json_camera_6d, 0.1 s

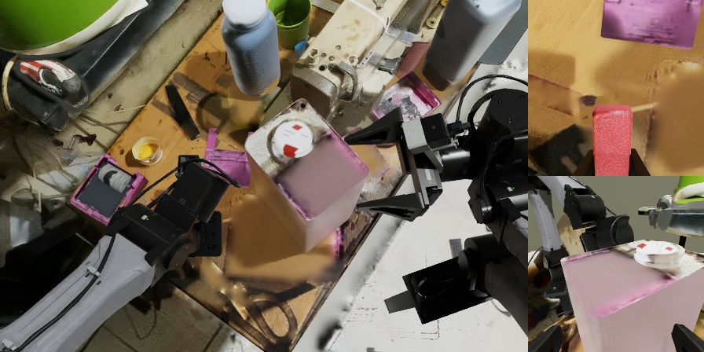R 126 -6 669, -99 14 2, -12 -93 35, 89. L -105 88 822, 8 5 100, 100 -1 -8, 25. Camera 853, -6 -30 -95
{"right": {"position": [0.126, -0.006, 0.669], "rotation": [-0.071, -0.341, -0.937, -0.122, -0.930, 0.347], "gripper": 0.089}, "left": {"position": [-0.105, 0.088, 0.822], "rotation": [-0.003, -0.999, 0.051, 0.997, -0.007, -0.076], "gripper": 0.025}}

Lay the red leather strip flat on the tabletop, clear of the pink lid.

{"right": {"position": [0.126, -0.013, 0.665], "rotation": [-0.067, -0.305, -0.950, -0.099, -0.945, 0.311], "gripper": 0.090}, "left": {"position": [-0.089, 0.124, 0.807], "rotation": [-0.091, -0.994, 0.055, 0.995, -0.093, -0.032], "gripper": 0.019}}
